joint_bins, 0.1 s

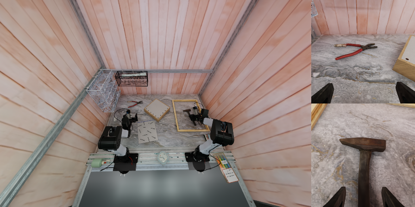R joints -17 95 43 4 -21 -22, 393 -358 41, 68 17 -71, 23 -97 -1, 51. L joints 1 91 16 60 4 -2, 382 293 101, 97 -7 -24, -6 -100 5, 91. Camera -114 66 878, 63 -2 -77, -2 -100 1

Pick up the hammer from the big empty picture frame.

128 131 128 131 128 127 142 128 128 128 128 128 128 255
